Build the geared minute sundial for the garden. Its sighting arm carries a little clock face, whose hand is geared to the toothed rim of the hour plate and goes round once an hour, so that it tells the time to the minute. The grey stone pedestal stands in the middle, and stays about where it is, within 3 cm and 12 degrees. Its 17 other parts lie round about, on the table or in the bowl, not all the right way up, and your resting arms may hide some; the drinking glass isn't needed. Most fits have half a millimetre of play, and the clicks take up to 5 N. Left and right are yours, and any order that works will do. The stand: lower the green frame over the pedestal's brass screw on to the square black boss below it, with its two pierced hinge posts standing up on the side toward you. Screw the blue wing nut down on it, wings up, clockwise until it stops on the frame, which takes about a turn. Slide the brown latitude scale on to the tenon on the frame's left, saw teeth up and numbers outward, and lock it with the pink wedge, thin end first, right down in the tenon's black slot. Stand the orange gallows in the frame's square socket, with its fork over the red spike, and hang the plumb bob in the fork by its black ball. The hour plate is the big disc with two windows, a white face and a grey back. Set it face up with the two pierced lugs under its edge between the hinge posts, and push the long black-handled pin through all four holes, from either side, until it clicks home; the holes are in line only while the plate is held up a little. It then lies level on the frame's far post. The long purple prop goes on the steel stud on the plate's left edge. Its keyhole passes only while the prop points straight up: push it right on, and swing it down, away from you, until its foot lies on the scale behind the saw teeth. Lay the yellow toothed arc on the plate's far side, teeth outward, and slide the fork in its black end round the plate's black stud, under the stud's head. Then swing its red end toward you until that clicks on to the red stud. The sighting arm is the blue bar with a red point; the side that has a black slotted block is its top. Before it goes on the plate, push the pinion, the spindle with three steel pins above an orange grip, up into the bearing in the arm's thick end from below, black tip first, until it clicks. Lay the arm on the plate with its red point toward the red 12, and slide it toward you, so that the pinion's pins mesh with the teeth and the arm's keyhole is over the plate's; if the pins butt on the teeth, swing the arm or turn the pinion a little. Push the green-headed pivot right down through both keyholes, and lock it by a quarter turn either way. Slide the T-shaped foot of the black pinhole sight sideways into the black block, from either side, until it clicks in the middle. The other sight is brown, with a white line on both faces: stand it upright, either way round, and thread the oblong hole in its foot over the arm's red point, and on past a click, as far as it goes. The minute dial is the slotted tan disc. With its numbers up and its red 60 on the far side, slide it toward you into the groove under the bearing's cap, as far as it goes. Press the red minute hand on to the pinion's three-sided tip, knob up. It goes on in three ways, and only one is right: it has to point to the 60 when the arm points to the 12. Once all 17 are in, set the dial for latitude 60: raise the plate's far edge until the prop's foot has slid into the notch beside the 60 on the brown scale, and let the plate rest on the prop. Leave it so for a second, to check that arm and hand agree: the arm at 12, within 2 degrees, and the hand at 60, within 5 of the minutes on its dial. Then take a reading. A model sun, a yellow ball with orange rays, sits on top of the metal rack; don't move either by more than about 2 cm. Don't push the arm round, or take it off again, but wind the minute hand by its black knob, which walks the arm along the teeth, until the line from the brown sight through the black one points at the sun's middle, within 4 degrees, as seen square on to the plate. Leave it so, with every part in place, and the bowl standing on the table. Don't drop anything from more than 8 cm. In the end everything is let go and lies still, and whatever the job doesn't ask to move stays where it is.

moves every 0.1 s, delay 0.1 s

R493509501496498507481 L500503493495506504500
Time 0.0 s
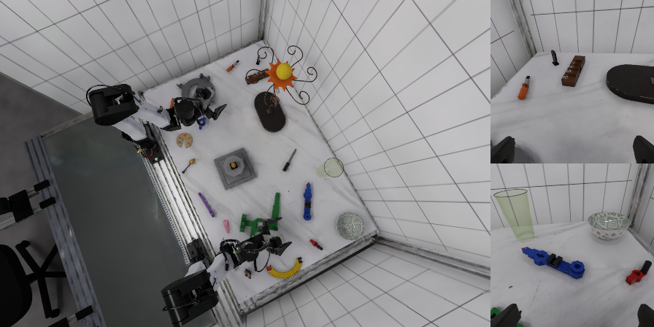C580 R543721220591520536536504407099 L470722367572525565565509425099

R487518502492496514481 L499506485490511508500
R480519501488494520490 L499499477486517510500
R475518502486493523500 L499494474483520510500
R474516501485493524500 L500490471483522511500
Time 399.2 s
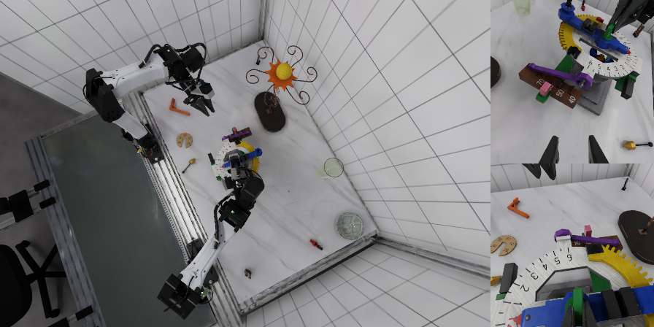C580 R492699288480549585597500523008 L466696335556551435437476426025

R499493502503499499493
R500500500500500500493
R500500500500500500516
R500500500500500500516
R500498500501500500513
hold
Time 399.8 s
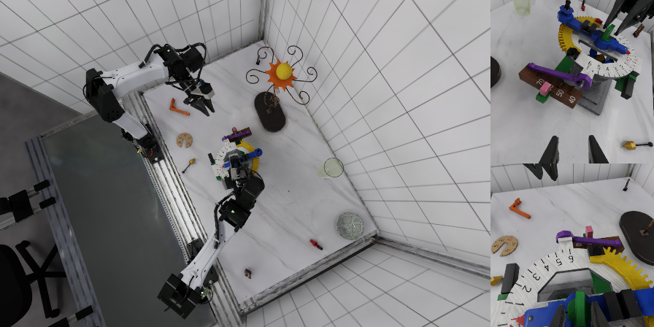C580 R492698288479549585597500524023 L466696335556551435437476426025

R502501499
R502501499
R500495486499500500500 L495509499501494506540
R497489474498499501500 L491517497503489512540
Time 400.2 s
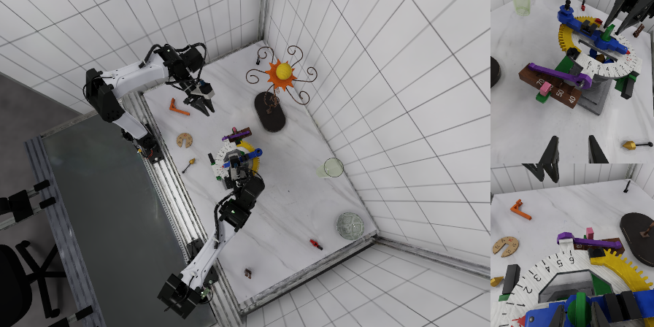C580 R492698288479548585597500524023 L466697335556552435438475426044

R500487461497499503500 L485521494504486517540
R501490454497498505500 L483516495506485517534
R500498459496498506500 L486512498505486514524
R502507459494499509500 L486513500505485513508
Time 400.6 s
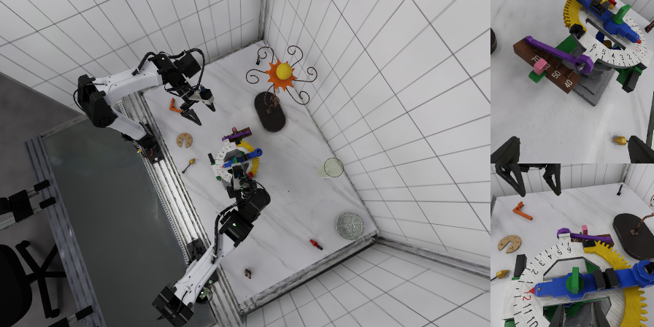C580 R496691276480547586597500522023 L460702332554562444453467418097

R502511458493499510500 L486515500506485514500
R504511457494500511500 L486514499506486513500
R506511457494501511500 L486513499507485513500
R505510459494501512500 L484514500507485513500
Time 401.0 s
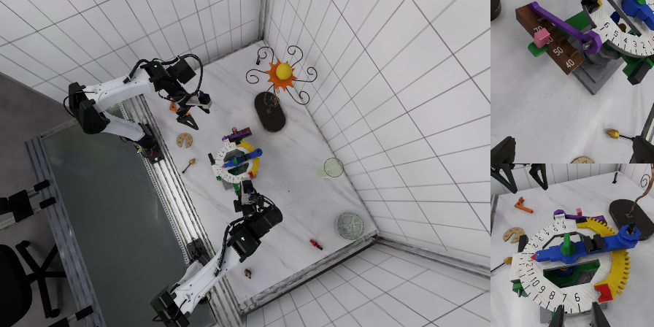C580 R502694264480549585598508518023 L455707330552572453469465412098

R505510460494501512500 L484514500506485513500
R508508461495501512500 L483515501506484513500
R510511462495501513500 L483515501506484514500
R509512464495501513500 L483515501506485513500
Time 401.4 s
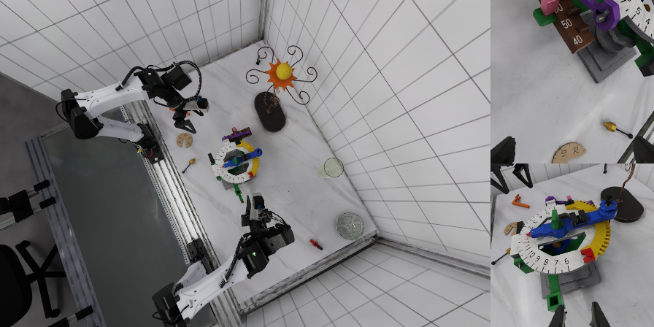C580 R510694251482550585598515512023 L450711328546580462485465407098

R510511466496502512500 L480516500507483515500
R512509468497502510500 L475518498507482518500
R506507478498501508500 L479514499506485514500
R497507488499499508500 L478515501506483515500
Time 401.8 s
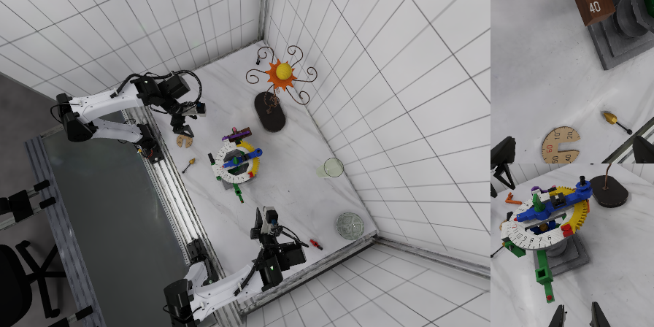C580 R519695241486551585598518505023 L444715326538588472502469405098

R489506496499498508500 L475518501507481517500
R488504500499497508500 L472521498507479519500
R490505500499498507500 L471521498508478520500
R491505500499498507500 L471521500509477519500
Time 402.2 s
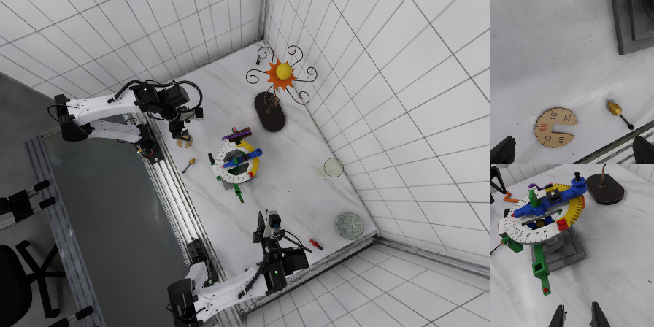C580 R518695240485551584598518506023 L437720323526595481522475406098

R491505500499499507500 L472521501509477519500
R490505500499499508500 L473522501509478518500
R491505500499499508500 L476521502509480517500
R491505500499499508500 L481518503508483514500
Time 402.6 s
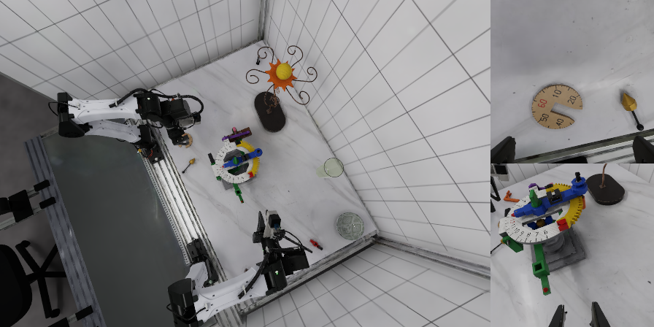C580 R518695240485551584598518506023 L430726321511599489541485410098

R491505500499499508500 L486517504507486512500
R491505500499499508500 L489515505506489509500
R491505500499499507500 L491514504506491507500
R492504500499499506500 L493513504506493505500
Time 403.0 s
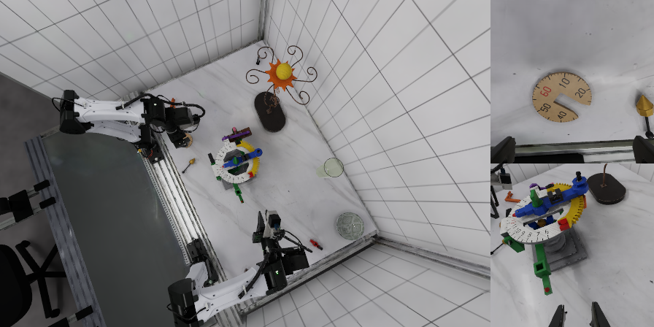C580 R517696240483551584598521506023 L426731320501600492552493415098

R494503501500499504500 L496512504506494503500
R495502501500499504500 L497510505505495502500
R495502501500499503500 L500509506505498501500
R495503501500499503500 L503508506505500499500
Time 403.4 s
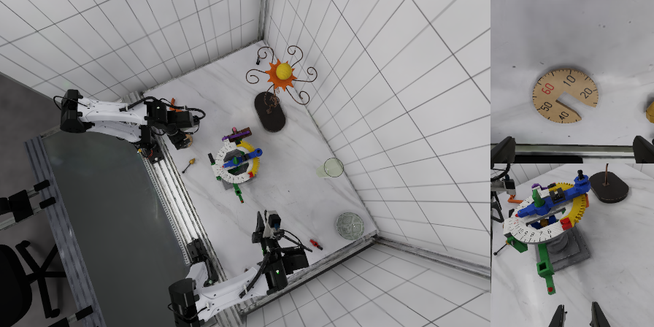C580 R517696240482551584597523507023 L425733320499600494555495417098

R496502501 L502506506505501499500
R496502501 L501505507505501499500
R496502501 L500503507504500500500
R496502501 L499503506504500500500
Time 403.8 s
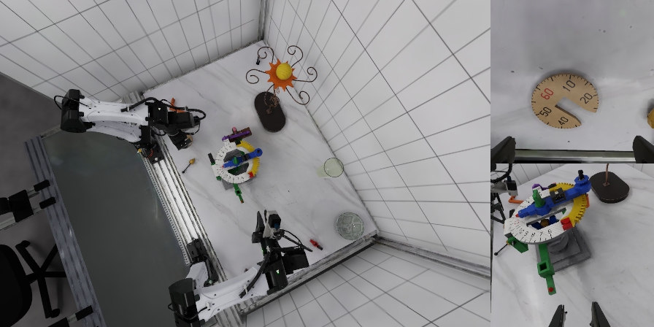C580 R517696240482551584597523507023 L426734320500600495555495417098

R496502501 L498503506504500501500
R496502500 L498503505504501501500
R497502500 L498503506504500501500
R498502500 L498503506504500501500
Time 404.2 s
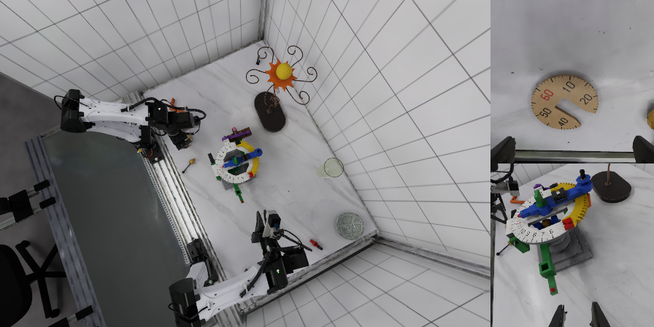C580 R516696240481551584597524507023 L426734320500600495555495417098

R499502500 L498503506504500501500
R499502500 L498503506504500501500
R499502500 L498502506504500501500
R499502500 L498502505503500501500
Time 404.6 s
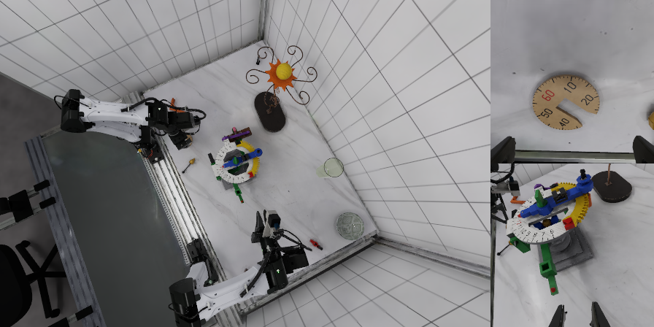C580 R516696240481551584597524507023 L426735321500600496555497416098

L499501503
L499501502
L499501502
L499501502
L499501502
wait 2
L503506503502500498500
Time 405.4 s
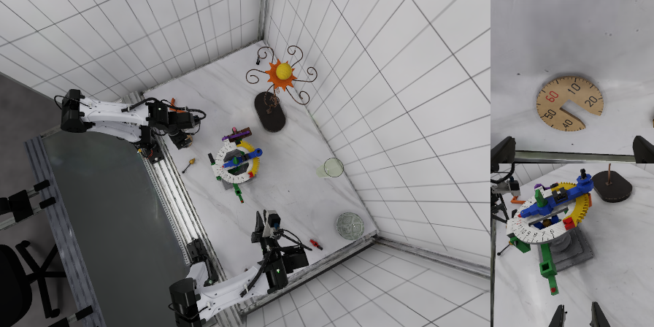C580 R516696240481551584597524507023 L426735321499600497555498416098

L507512504503500496500
L507517503502500496500
L507518502501500497500
L507516500
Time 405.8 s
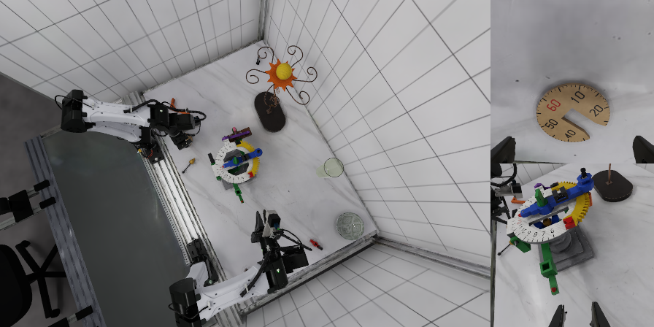C580 R516697240481551584597525507023 L426740322500600499555499416098

L507511500
L506509500
L504507500
L501508500500500499500
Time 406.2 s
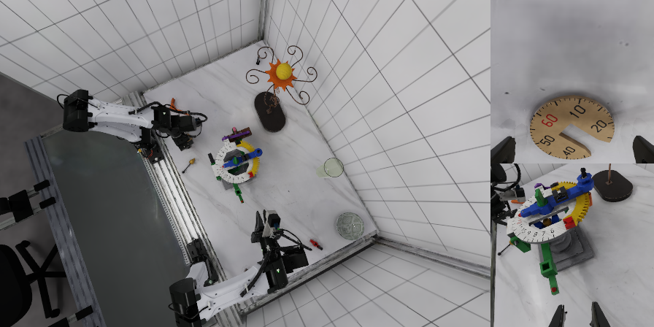C580 R516697240481551584597525507023 L426743322501600499555499416098

L501507500
L500506500500500501500
L498505499
L499503499
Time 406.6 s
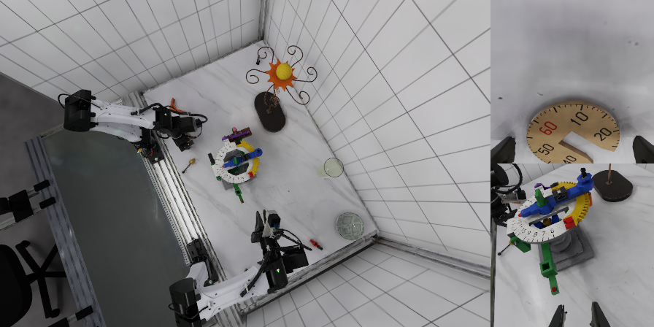C580 R516697240481551584597525507023 L426746322500600499555499416098

L499502500
hold
hold
L501500500500500500460
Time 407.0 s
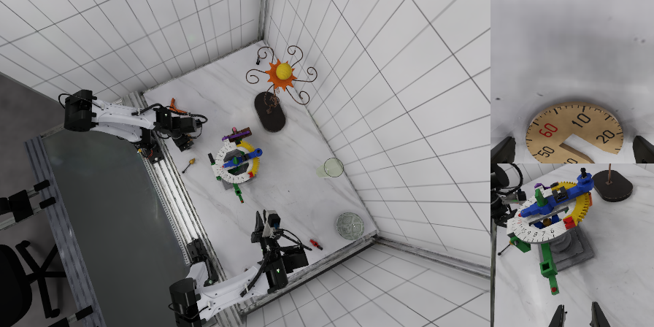C580 R516697240481551584597525507023 L425746322500600499555499416098

L501500500500500500460
L501499500500500500460
L501499500500500500460
L501499500500500500460
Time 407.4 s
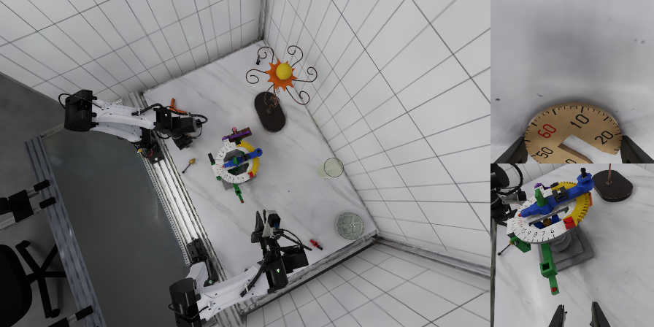C580 R516697240481551584597525507023 L425746322500600499555499416077

L501499500500500500460
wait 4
R490499508499500505508 L497485500500499501490
R480499517499501509508 L493470501501498502490
R482498516499501509500 L494471501
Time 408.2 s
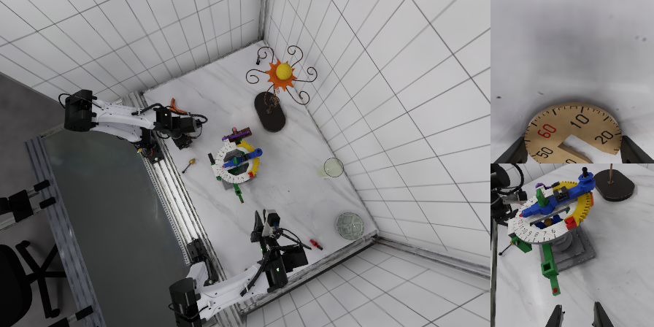C580 R513698242477551583595529509030 L425744322498600499555500417077

R479493517499502509500 L502468493503501496490
R478488518499502510500 L506470485505504493490
R476488518499502510500 L509470482505505492490
R471489519499501512500 L515469481506504488490
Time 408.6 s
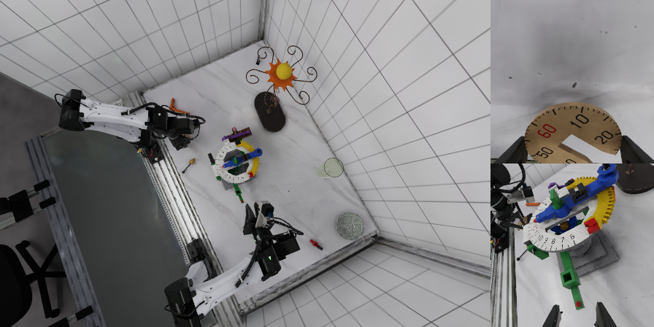C580 R504698248469550581591541510030 L427735318505600502549500413077

R469490518498502513500 L516471480506504487490
R468490517498502513500 L516473478506505486490
R466489516497501513500 L520473477506505485490
R465488515497501513500 L523472475506506484490
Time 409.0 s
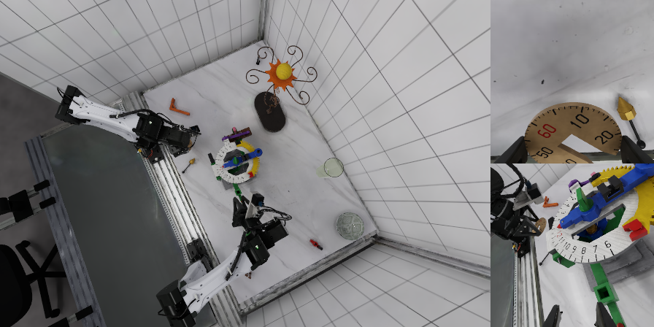C580 R492698254460548578584554510030 L431728309517598507540499408077

R466489514497501512500 L524473475505506484490
R464490513497501512500 L524473474505506484490
R464490512497501512500 L525472473506506483490
R467490511497501511500 L525472473505507483490
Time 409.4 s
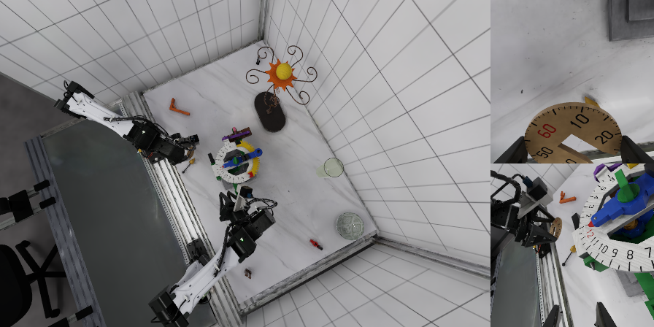C580 R478698258450546573574566509030 L436721300530595510528501404077

R467491510497500511500 L526470471504507482490
R467492510497500510500 L526469470504508481490
R468492509498500509500 L524470471504508482490
R476494511499501505500 L524471471504508483490
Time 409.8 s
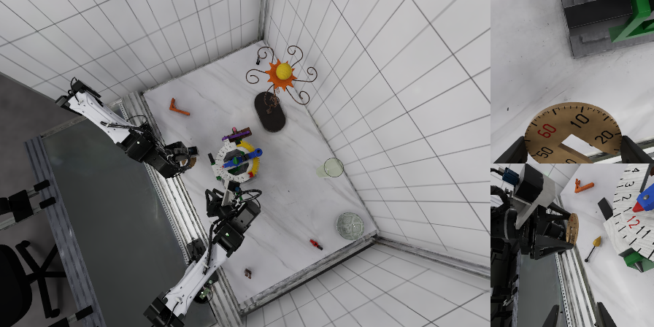C580 R465698260441544568565576507030 L442714289544589510516503401077

R486495512500502502500 L522473474504507484490
R493497513 L520474476503507486490
R497498512502503498500 L517477480502507487490
R501498510502503497500 L515480486502505489490
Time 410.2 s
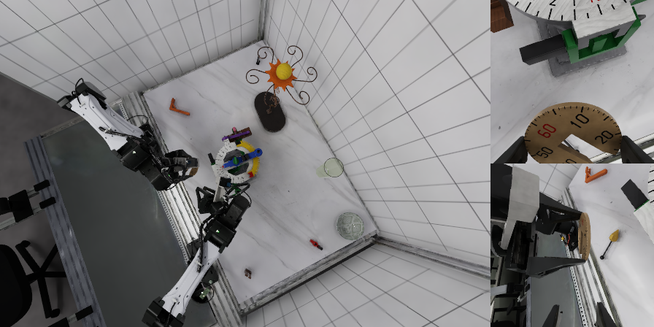C580 R458699262437543565560580506030 L446709282553584510508506401077

R504495509503503496500 L512483486501505491490
R507495507503504495500 L511486486501504492490
R507496506503504495500 L510486486500504493490
R507496505503503495500 L509487486500503493490
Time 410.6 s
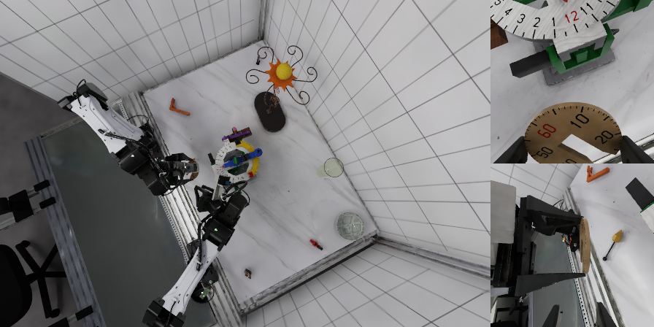C580 R458699263437542566560580506030 L447708279557582509504509400077

R507496504503503495500 L509487487499503493490
R506495504503503495500 L509487487499503493490
R506495504503503495500 L509487487499503493490
R506495504503503495500 L509487489499502494490
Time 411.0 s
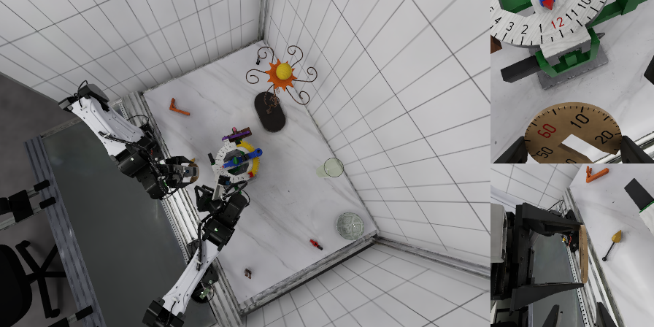C580 R458699263437542566560580505030 L447707276559580508501510400077

R506495504503503495500 L508488492499502494490
R506495504503503495500 L507488495498501495490
R506495504503502496500 L506489495498501495490
R504497503502502497500 L506489495498501495490
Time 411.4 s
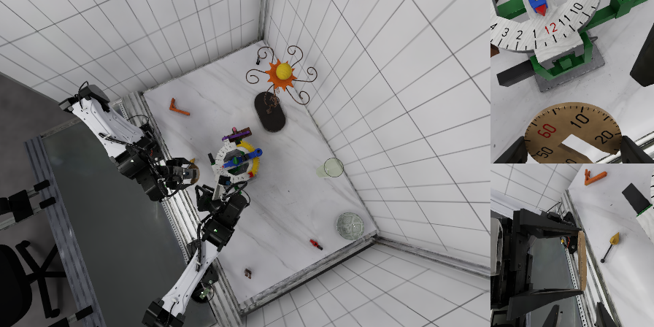C580 R459699263440543567562578506030 L448707275559580508500510401077

R503498502 L506489495498501495490
R502499501 L506489496498500495490
L506489496498500496490
L506490496498500496490
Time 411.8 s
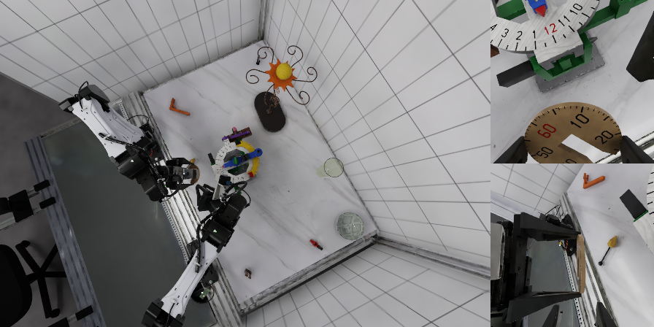C580 R459699264441543568563578506030 L448707275560580508500510401077

L506490496498500496490
L505490496498500496490
L505490496498500496490
L505490496498500496490
L505490496498500496490
L505490496498500496490
L505491496498500496490
L504494497499500497490
L503496499
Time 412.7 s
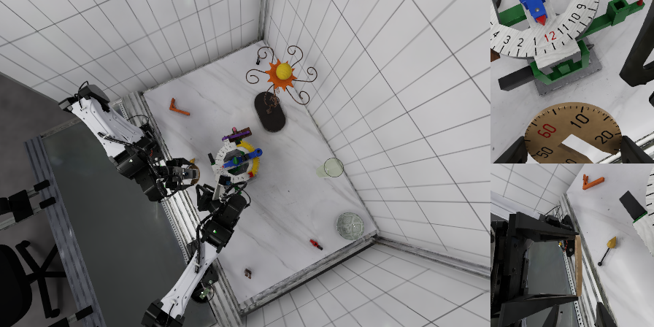C580 R459698264441543568563577506030 L449705274562578507500509400077

L502497499
L501498499
L501498499
L501498499
L501498499
L501498499
L501498499
R499504507 L501498499
R498508513501500501500
R498509513
